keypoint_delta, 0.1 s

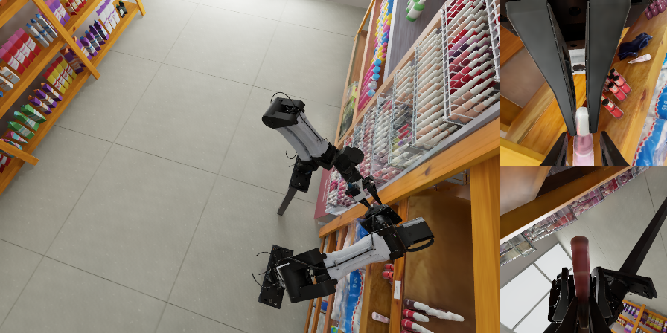R 420 810 194, 22 68 70, -66 63 -41, 11. L 436 835 211, 53 6 -85, -64 69 -35, 33. Camera 1019, 0 92 39, 100 0 0

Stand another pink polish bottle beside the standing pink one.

R500500500493507495507494504 L501498500497503498503496501
